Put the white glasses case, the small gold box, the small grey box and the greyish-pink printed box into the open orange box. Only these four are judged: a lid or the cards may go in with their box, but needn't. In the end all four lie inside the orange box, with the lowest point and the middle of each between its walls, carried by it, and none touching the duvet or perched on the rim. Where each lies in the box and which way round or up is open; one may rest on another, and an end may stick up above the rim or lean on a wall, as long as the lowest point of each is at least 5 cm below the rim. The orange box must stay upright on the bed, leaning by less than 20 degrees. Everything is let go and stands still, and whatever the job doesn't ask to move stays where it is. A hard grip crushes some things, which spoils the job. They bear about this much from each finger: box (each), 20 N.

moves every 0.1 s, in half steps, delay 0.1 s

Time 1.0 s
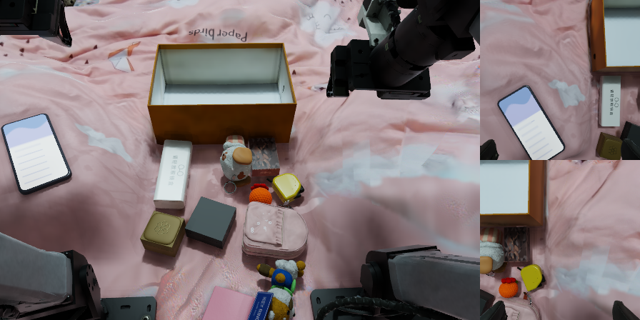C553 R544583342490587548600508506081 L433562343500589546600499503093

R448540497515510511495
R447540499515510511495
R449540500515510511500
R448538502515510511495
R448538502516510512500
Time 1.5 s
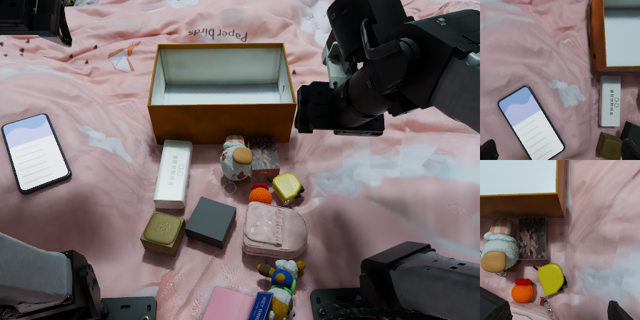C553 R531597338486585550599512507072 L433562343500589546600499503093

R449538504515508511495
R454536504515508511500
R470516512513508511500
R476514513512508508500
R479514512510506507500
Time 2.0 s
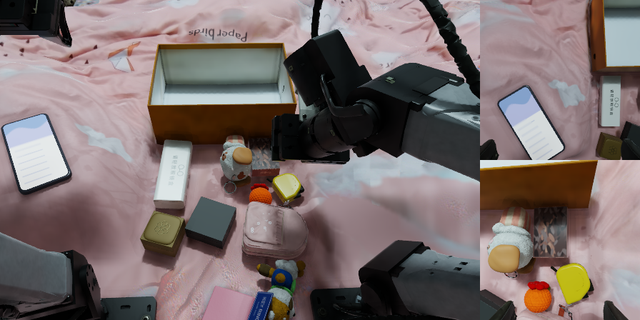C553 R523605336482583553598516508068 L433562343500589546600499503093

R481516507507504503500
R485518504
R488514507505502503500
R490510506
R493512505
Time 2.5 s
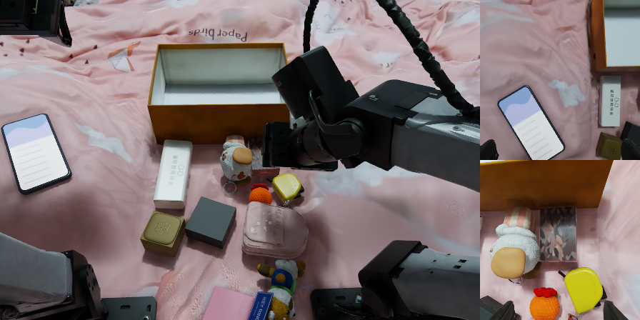C553 R520610336481582554598518508068 L433562343500589546600499503093

R492510507
R493508505
R495508506
R495508506
R498512508501502498500
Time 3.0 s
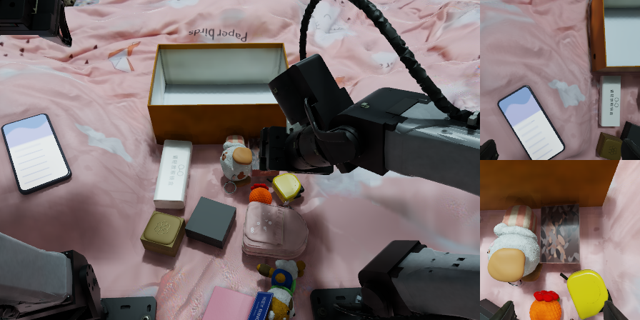C553 R519612337480582554598518508068 L433562343500589546600499503093

R501516507
R501510507
R502504505
R502500505
R500498504
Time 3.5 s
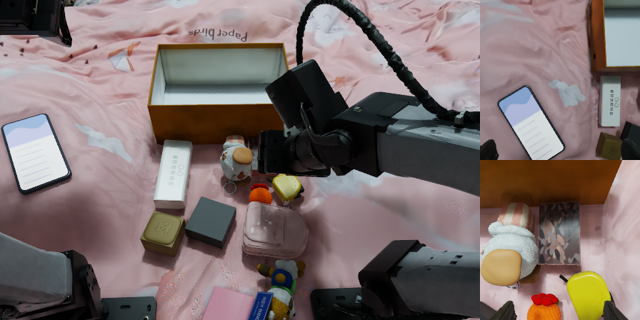C553 R519614337481582554598518508068 L433562343500589546600499503093

hold
hold
R504500502
R504500502
hold
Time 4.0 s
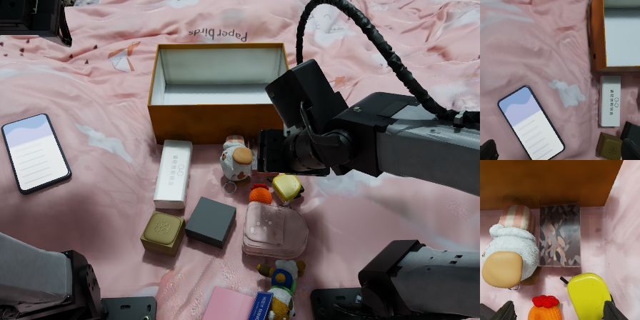C553 R518614338481582554598518508068 L433562343500589546600499503093

hold
hold
hold
R494508517504498502500
R489518532505496503500
R486532542505496503500
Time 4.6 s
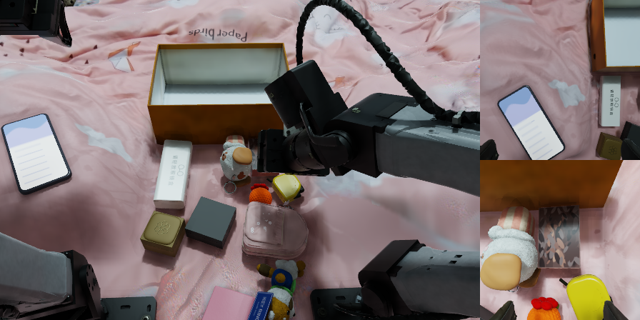C553 R519615339481581555598517508068 L433562343500589546600499503093

R487536545505496504500
R486532538505494504500
R485526531504494506500
R484522524504494506500
R483522521504494506500
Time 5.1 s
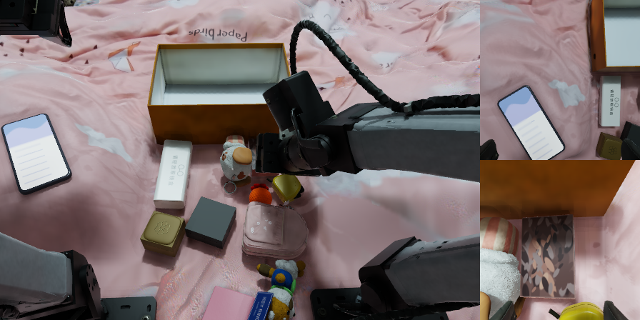C553 R519624345483582555599516506068 L433562343500589546600499503093

R481520516503496504500
R478516514
R477510511
R480508510
R480508508
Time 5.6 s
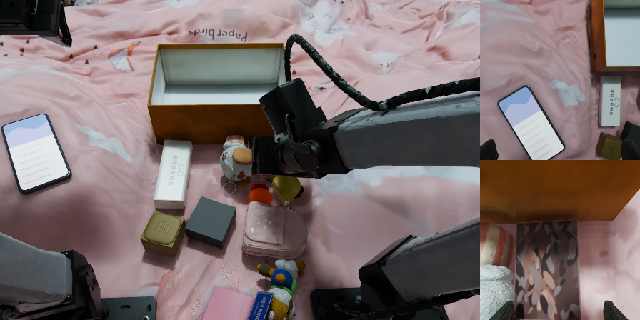C553 R518628347483582555598516507068 L433562343500589546600499503093

R481510507501496503500
R487512509
R489512510
R489512510
R491516509
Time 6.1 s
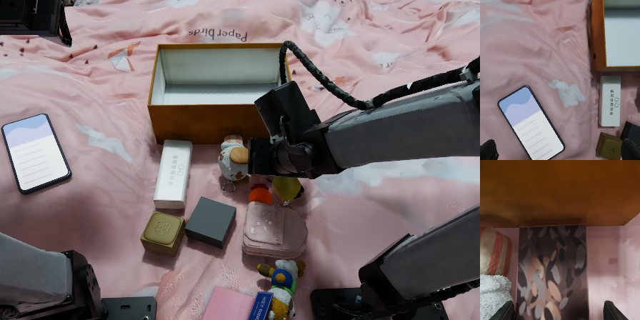C553 R516630349482581556598516507067 L433562343500589546600499503093

R494512504497498501495
R496508500497498501495
R495504497497496501495
R497504496497498501495
R497506496497496501495
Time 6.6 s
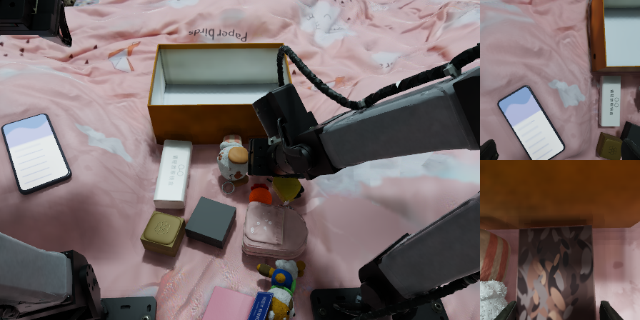C553 R515632350482581556598517507061 L433562343500589546600499503093

R497506496497498501495
R498508495496496500495
R498508495496496500495
R507502495496496500495
R519496493496496498508
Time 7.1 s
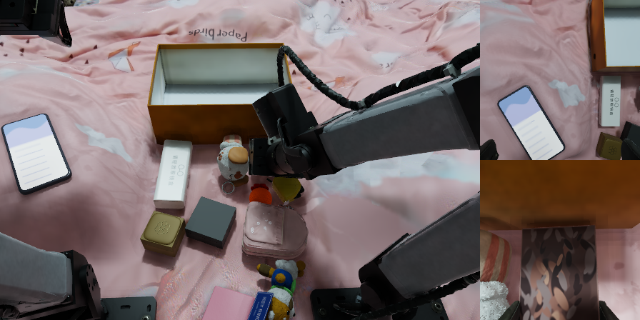C553 R515632350482581556598517508057 L433562343500589546600499503093

R536480490496498494500
R550464484496500489500
R540436481499500479500
R524414483502498472500
R507406495504498473500
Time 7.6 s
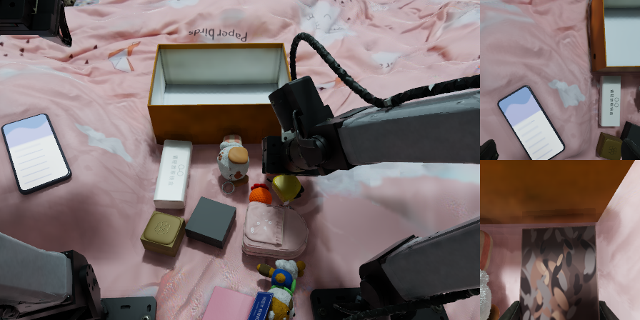C553 R522628348486583554599512507057 L433562343500589546600499503093

R499410502508498475500
R507440499506500483500
R511466496504502487500
R511476496503502493500
R504474502506500496500
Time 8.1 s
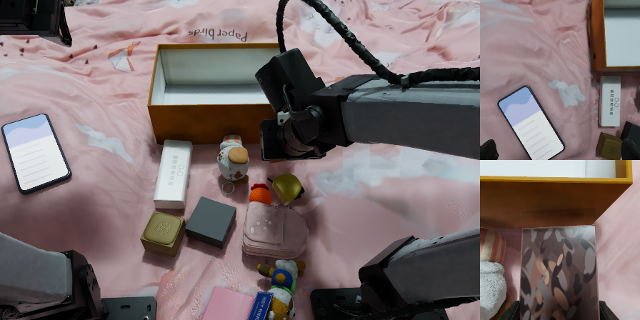C553 R522618347495584554600501508057 L433562343500589546600499503093

R498472508509500500500
R496470509509500500500
R495472511508500502500
R494478508506500501500
R498490504
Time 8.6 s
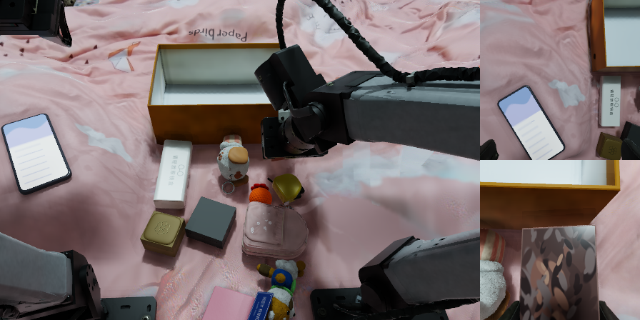C553 R522616348496583555600500508057 L433562343500589546600499503093

hold
hold
hold
hold
R501478498
R502454496
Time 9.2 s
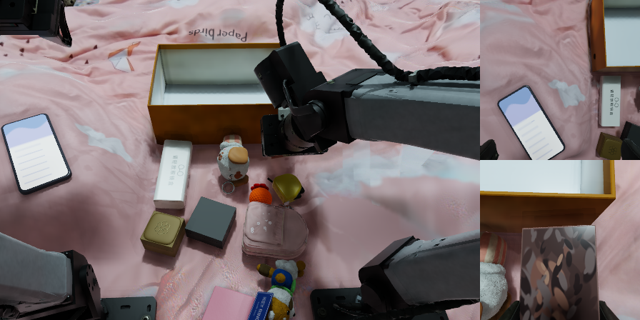C553 R522615348496583556600499508057 L433562343500589546600499503093

R500426500498500499500
R497412501
R500420496
R492436503493502497500
R483450512491502496500
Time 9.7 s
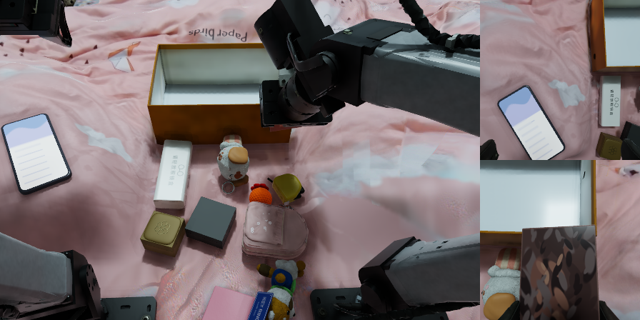C553 R520598350494581559600501508057 L433562343500589546600499503093

R478464518491502496500
R467484531491504496500
R460498538491504496500
R449506551493506497500
R444510557496506500500
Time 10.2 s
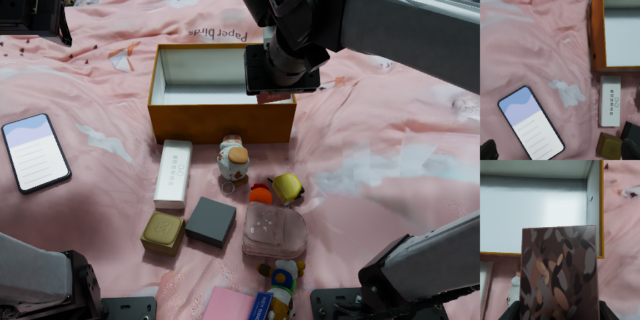C553 R513588357495582558600500509057 L433562343500589546600499503093

R443512559496506500500
R443512559497506501500
R442512561497506501500 L511514505504498500500
R443514559496506500500 L522528506508496502500
R444516557496506498500 L537546502511494501495
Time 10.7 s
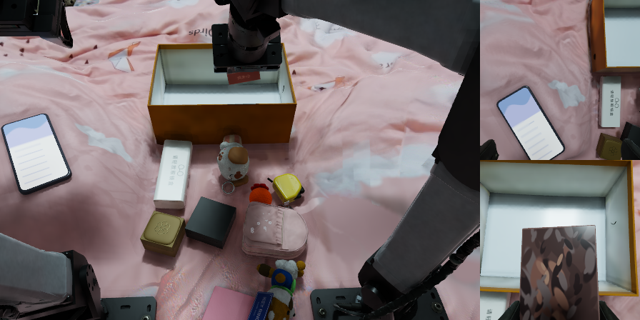C553 R501588369495582557600500509057 L434564343500589545600499502093

R445518556495506497500 L540544499514492502495
R445522554495504497500 L539544501516492503495
R447522555495506497500 L539544503517490501495
R449526555493506497500 L539548506517490501495
R447528555493506497500 L539548506517490501495
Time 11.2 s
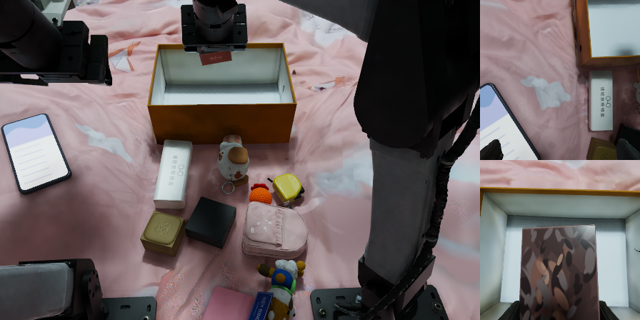C553 R489587382495582558600500508057 L445577340501588547600498500085

R448542553493504497500 L539546506517490501495
R452554550493504497500 L539546507517488501495
R457574544495504497500 L539546507518488500495
R462586542497506501500 L539548507518488500500
R472598531 L537548507518488500495
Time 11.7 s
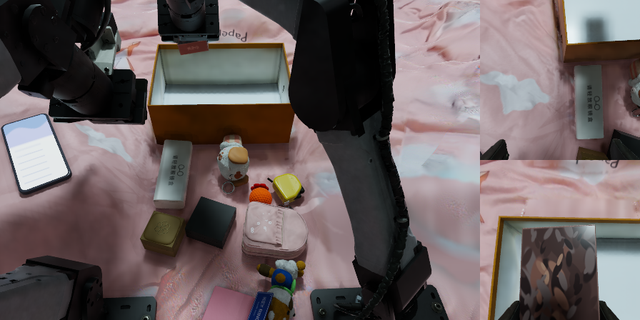C553 R478592393495582557600500507057 L456591338502586550600499498077

R475598528503504504500 L538546509519488498495
R483608521 L538546509517488497495
R489614515 L535544510517488497500
R491606514501504503500 L529538509514490498500
R491600514 L523534509513492500500
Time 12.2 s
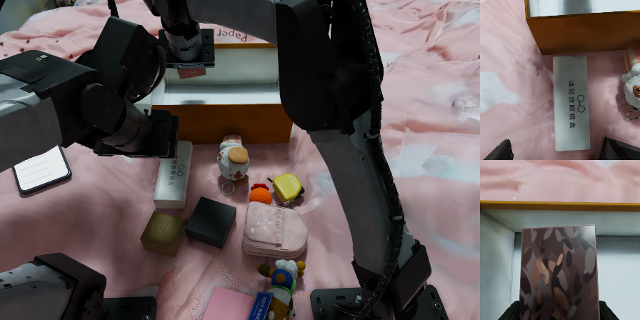C553 R476608395496582557600500507057 L466604336503585553600499497071

R491574514 L510518511511492501500
R495574511499504502500 L506516510508492502500
R498574508 L503516508506492501500
R500568504 L499516506505494503500
R504570500495504497500 L499516502504496502500
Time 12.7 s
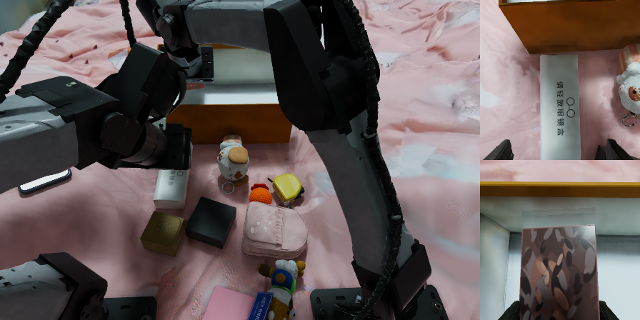C553 R475617396495581558600501507057 L470610336503583556600498498071

R504568500495504497500 L498514504505496503500
R504562500495504497500 L498510504505496503500
R507562499495504497500 L496512503503494504500
R507562499495504497500 L496510505503494504500
R508558497495504497500 L496510505503494504500
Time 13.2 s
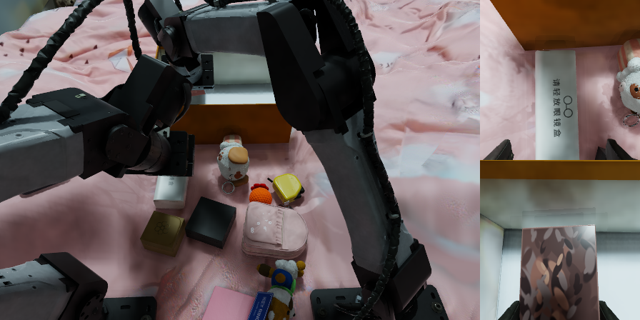C553 R475621396495581558600501507057 L471612335503583556600498497071

R508558497495504497500 L493514501503496504500
R508558497493504497500 L493514501
R507556499493504497500 L491512500502496505500
R508558497493504497500 L492506503
R508558497493504497500 L493502505503496504500
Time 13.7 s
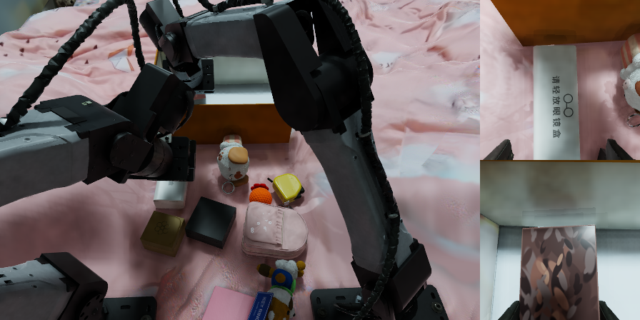C553 R475624396496582557600500507057 L471615335503583556600498497071

R508552497495504497500 L493500505503496504500
R508550497495504497500 L492500503
R509548495495504497500 L492500503
R509548495495504497500 L492502503
R511548496495504497500 L495502502
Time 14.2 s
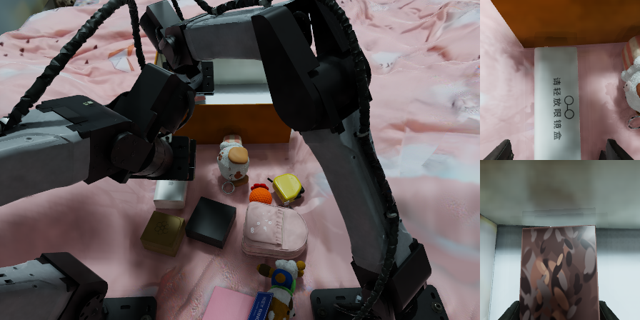C553 R475625396496582558600500507057 L470615335502583556600499498071

R511546496495504497500 L496502500
R509540495495504497500
R507526499
R504508502
R504504502
